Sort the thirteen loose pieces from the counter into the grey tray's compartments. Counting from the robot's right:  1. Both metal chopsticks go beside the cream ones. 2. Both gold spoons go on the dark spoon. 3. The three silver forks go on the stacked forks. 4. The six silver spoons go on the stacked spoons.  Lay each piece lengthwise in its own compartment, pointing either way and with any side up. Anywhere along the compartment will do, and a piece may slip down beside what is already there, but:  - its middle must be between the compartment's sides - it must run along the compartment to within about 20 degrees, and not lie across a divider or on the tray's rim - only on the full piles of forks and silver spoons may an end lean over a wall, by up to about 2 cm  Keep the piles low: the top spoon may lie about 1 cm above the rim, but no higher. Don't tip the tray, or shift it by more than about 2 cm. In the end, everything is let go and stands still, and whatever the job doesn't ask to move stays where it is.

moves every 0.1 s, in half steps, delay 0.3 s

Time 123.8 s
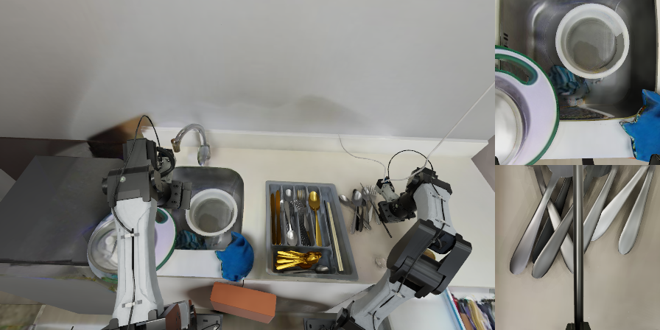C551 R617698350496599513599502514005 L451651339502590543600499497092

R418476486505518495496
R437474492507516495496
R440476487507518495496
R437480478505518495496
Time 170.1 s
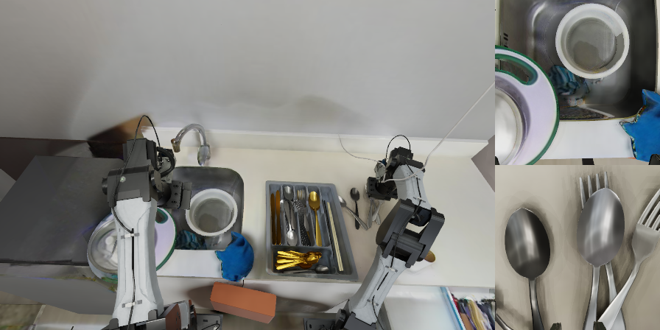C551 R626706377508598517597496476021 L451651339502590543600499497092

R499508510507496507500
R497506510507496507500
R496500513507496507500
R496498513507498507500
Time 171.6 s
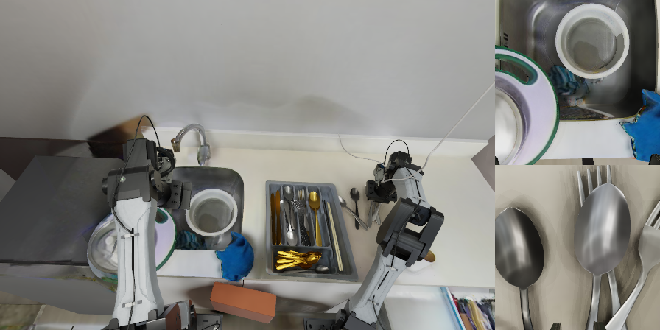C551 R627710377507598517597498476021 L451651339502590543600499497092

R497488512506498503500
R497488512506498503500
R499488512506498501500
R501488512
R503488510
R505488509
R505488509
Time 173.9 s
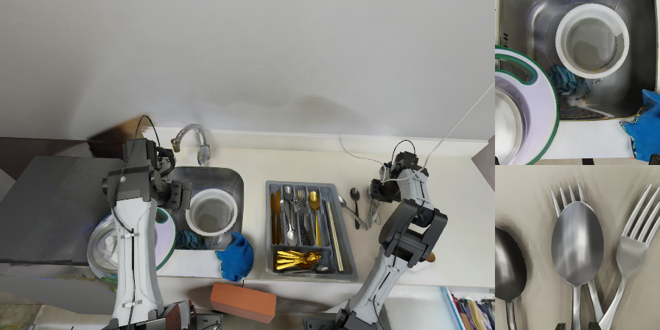C551 R631709379508597522595499470016 L451651339502590543600499497092

R490540483491504505500
R490540483493504505500
R488542485493504505500
R486542484493504505500
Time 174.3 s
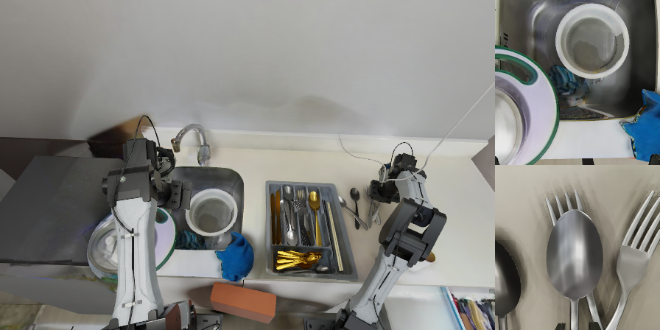C551 R632712379508597523595499470016 L451651339502590543600499497092

R488538483493504505500
R488536481491504505500
R488530483493504505500
R488528483493504505500
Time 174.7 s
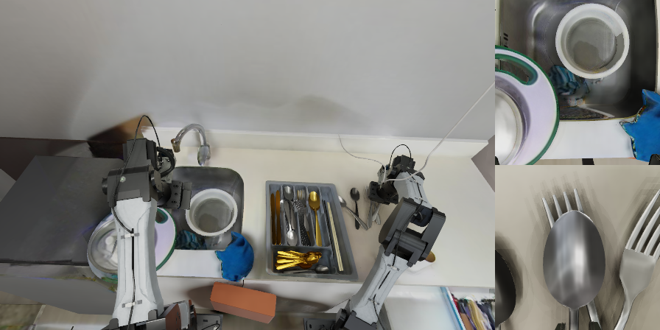C551 R632715379509597523595499470016 L451651339502590543600499497092

R490526483493504505500
R490524483493504505500
R490524485493504505500
R488524485493504505500
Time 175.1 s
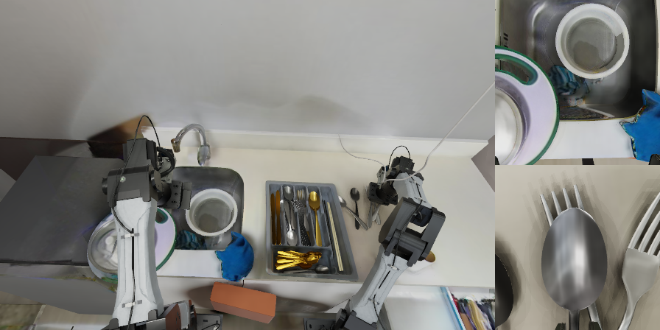C551 R632716379508597523595499469016 L451651339502590543600499497092

R488524485493504505500
R490522485493504505500
R490522485492504503500
R490522485492504503500
R490522485492504503500
R492522483492504503500
R492522483492504503500
R492522483492504503500
R492522483492504503500
R492522483492504503500
R492518487494504503500
R495512491
R497508494
R497508494
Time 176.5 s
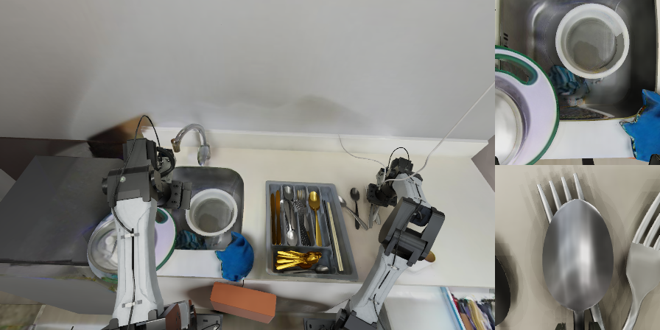C551 R631717378507598521595500468016 L451651339502590543600499497092

R497508494
R497508494
R497508494
R497508494
R497508494
R497484494
R497462494
R497462490
R500462496505500495500
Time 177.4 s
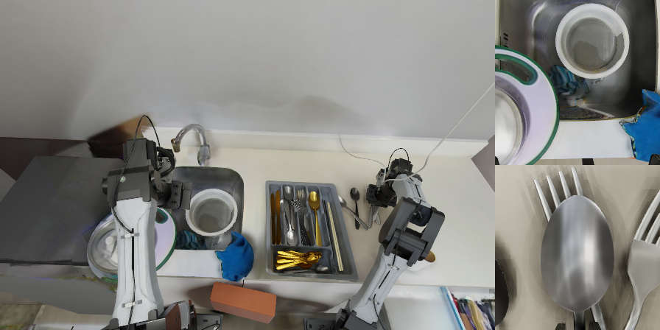C551 R631718378507597521595500468016 L451651339502590543600499497092

R497460492507498495500
R494462483507498495500
R497462488507498495500
R502470498507500495500
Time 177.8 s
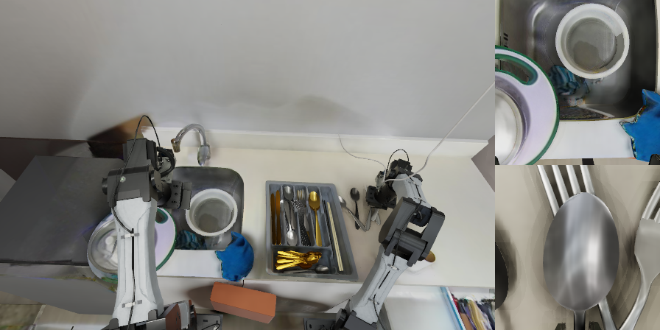C551 R629718374505598517595501467016 L451651339502590543600499497092

R505476507507500495500
R507482507507500495500
R507488507505498495500
R505494505505498495500
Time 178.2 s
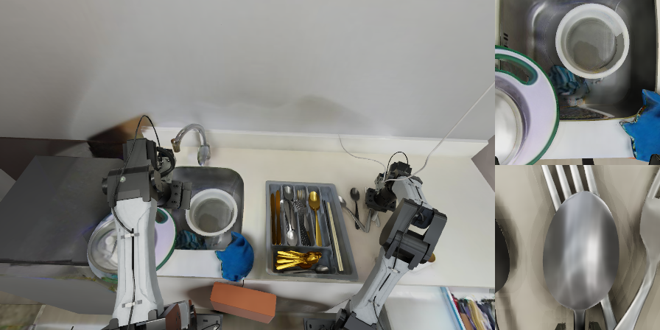C551 R628718373505598517595501467016 L451651339502590543600499497092

R505498505
R502500502
R502502500
hold
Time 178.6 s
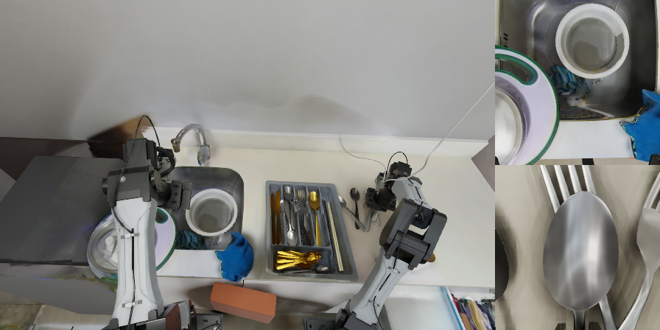C551 R629718374506598519595500467016 L451651339502590543600499497092

hold
hold
hold
R500498498498500500484
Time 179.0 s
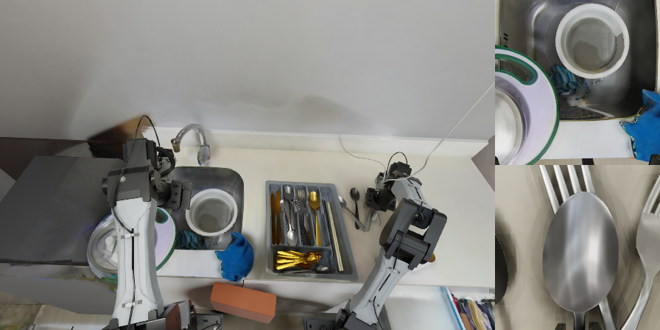C551 R629718374507598520595500467016 L451651339502590543600499497092

R500498498500500500484
R502498498500500500486
R500498498498500500486
R500498498498500500486
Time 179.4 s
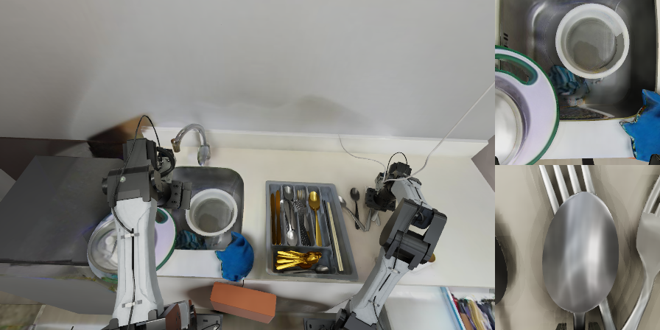C551 R629719374507598520595500467015 L451651339502590543600499497092

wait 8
R502498502
R502498504
R502498504
R502498504
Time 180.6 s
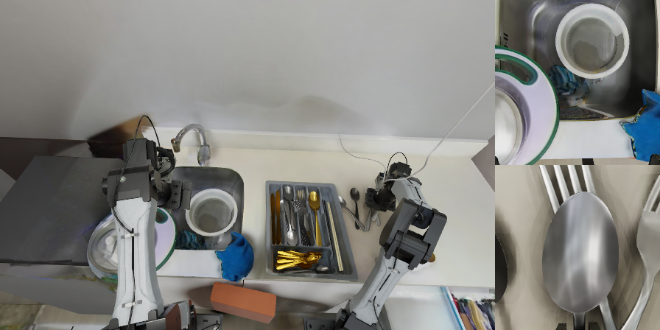C551 R629719374507598520595500467015 L451651339502590543600499497092

R502498504
R502498504
R502498504
R502498504
R502498504
hold
R505474509507500495490
R510448517513500492490
R510432519517500492490
R511416521521500489490
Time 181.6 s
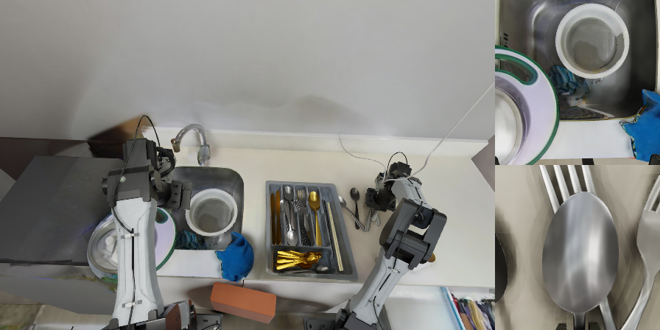C551 R629718374507598519595500467015 L451651339502590543600499497092

R508396515515498492490
R503378510507498495490
R484356520511492495490
R463346531517488492490
R433380532517484492490
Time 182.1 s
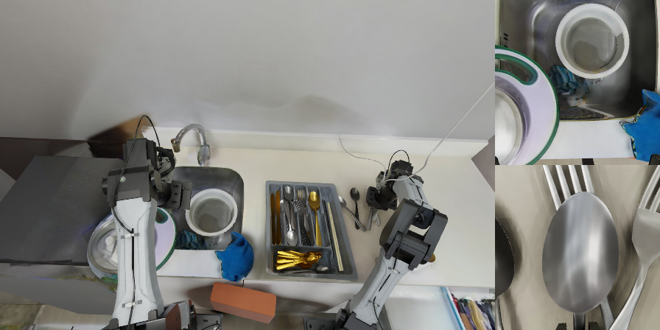C551 R628712373505598517595501467015 L451651339502590543600499497092

R415408533517484492490
R408434523511486495490
R439450510510492497490
R440458505510494497490
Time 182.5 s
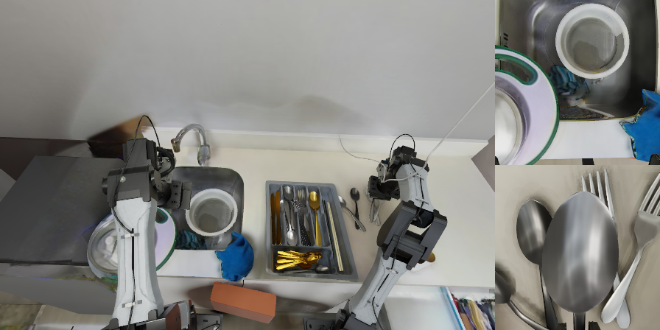C551 R622700376505598518596500473015 L451651339502590543600499497092

R434460504510496497490
R414458508512492497490
R434458508512494497490
R436460504512496499490
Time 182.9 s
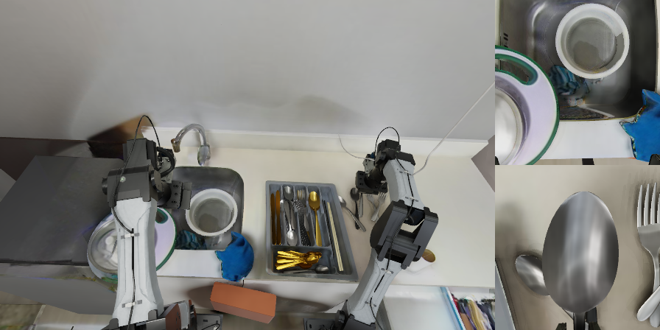C551 R611698379504598519598500479015 L451651339502590543600499497092

R431462498512496499490
R415462498512494499490
R434460500512494499490
R437460498512494499490
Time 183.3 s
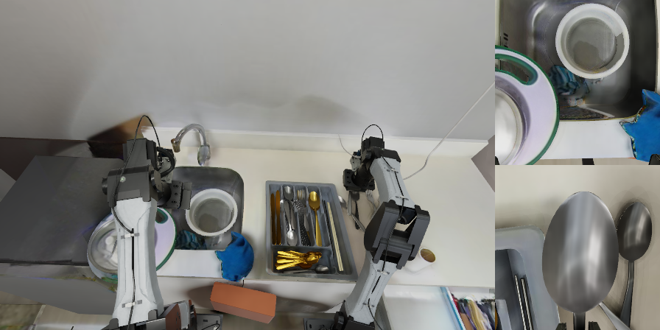C551 R598697380503598520599500484015 L451651339502590543600499497092

R435464492512496499490
R418464490512494499490
R435464494512494499490
R438462491512496499490
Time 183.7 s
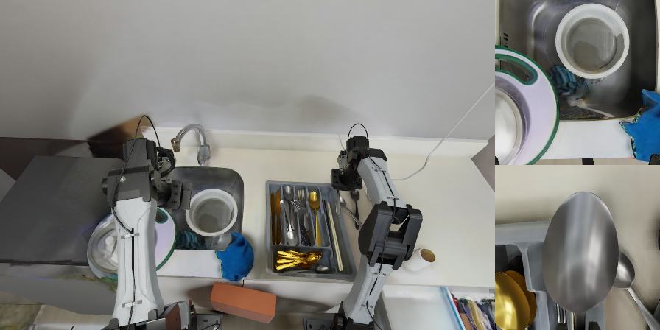C551 R587696380502598520599500489015 L451651339502590543600499497092

R436464486512496499490
R419464482512494499490
R438464485512496501490
R441464483512496501490
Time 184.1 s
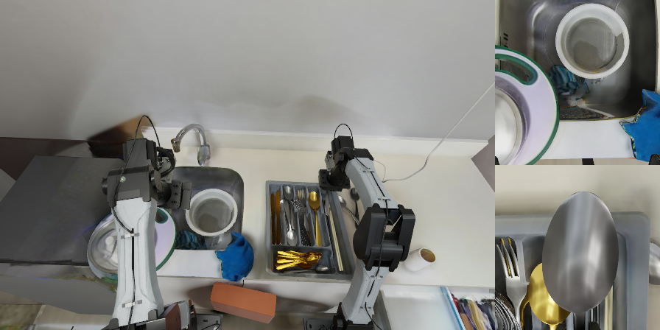C551 R576695379501598521600500494015 L451651339502590543600499497092

R439466479510496501490
R422466473510494501490
R439466479512494501490
R443476477512496501490
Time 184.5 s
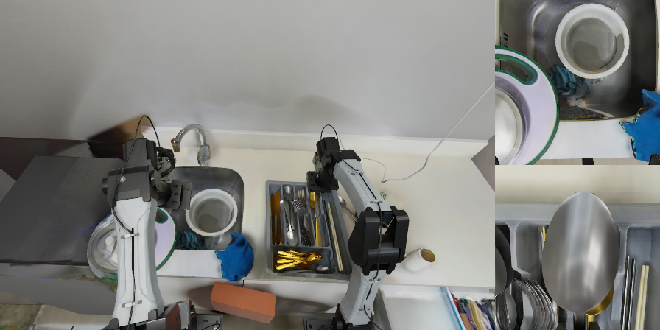C551 R564694377500598522600500499015 L451651339502590543600499497092

R441484477512498501490
R428490473510496501490
R445484479510498501490
R475498493508502501490
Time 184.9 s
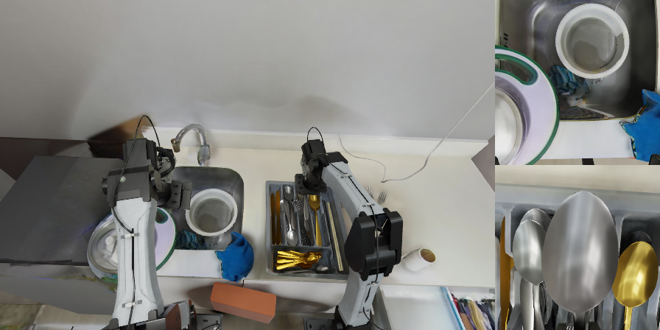C551 R554694374499597523600500503015 L451651339502590543600499497092

R497508504508504501490
R501520506506504499490
R502516500
R502522500
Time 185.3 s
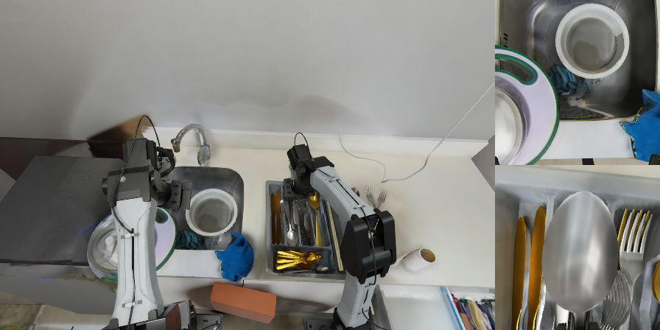C551 R545697372498597524600500506015 L451651339502590543600499497092

R500526500
R500530500498502498490
R500528498
R500522500
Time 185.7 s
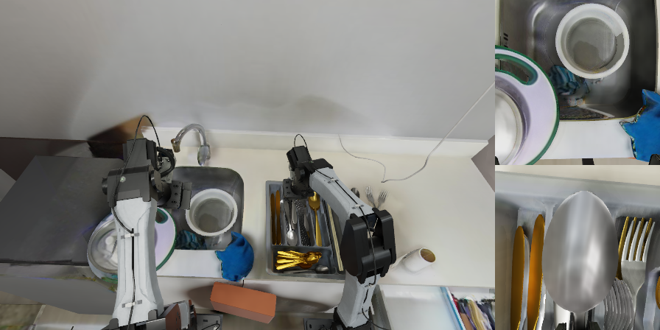C551 R545700374498597525600500505015 L451651339502590543600499497092

R500518502
R500516498
R501518496
R501516496
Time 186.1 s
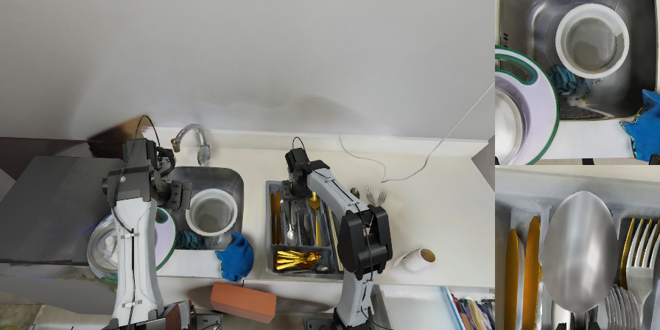C551 R545703374499597524600500505015 L451651339502590543600499497092

R500512496
R501508496
R501506496
R501506496
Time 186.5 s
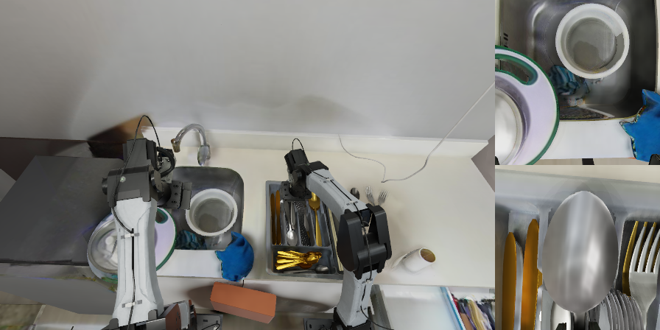C551 R545705375499597524600500505015 L451651339502590543600499497092

R501506496
R501506496
R501502496
hold
R498494500
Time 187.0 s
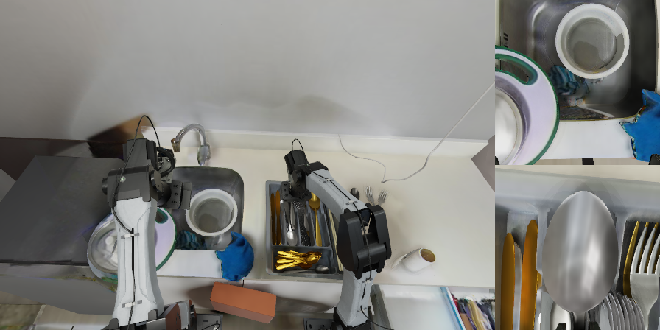C551 R545706374499597524600500505015 L451651339502590543600499497092

R498494500
R498494500
R498494500
R498494498
R498494498
R498494500
R498492500
R498492500
